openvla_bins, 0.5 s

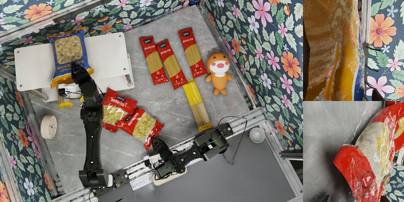R 17 216 1465, -54 -54 64, -33 -57 -75, 54. L -327 -145 1184, -53 -79 32, -7 -34 -94, 47. Camera 1524, 0 -19 -98

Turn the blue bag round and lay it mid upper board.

120 121 134 132 124 127 144 132 134 126 130 127 128 178
